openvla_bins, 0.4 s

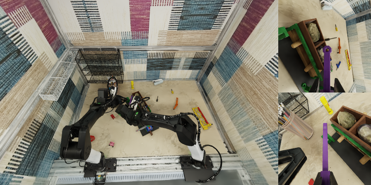R -71 99 846, -14 -32 94, 86 43 27, 11. L -103 56 854, 72 -10 68, 59 -42 -69, 23. Camera 889, 0 -63 -78

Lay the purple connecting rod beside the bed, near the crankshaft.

127 146 128 125 134 113 0 113 130 118 116 106 122 61
